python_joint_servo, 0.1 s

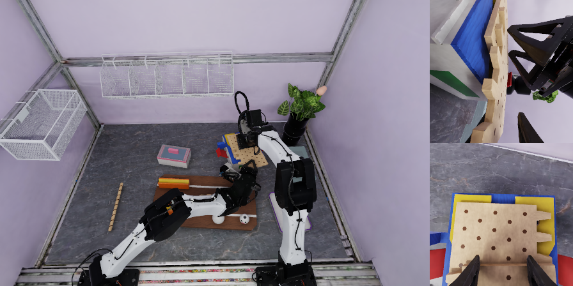R joints 10 120 99 -36 -3 -5, 528 -205 104, 54 15 -83, 25 -97 -1, 52. L joints -62 146 103 32 -41 -95, 406 -223 98, 92 -36 -14, 13 -7 99, 30. Camera -118 -63 881, 64 -1 -77, -2 -100 -1
right.servo_j([0.177, 2.089, 1.734, -0.621, -0.047, -0.079])
right.gripper.move(0.052)
left.servo_j([-1.086, 2.541, 1.799, 0.564, -0.709, -1.663])
left.gripper.move(0.030)

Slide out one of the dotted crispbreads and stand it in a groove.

right.gripper.move(0.051)
left.servo_j([-1.087, 2.550, 1.804, 0.556, -0.691, -1.663])
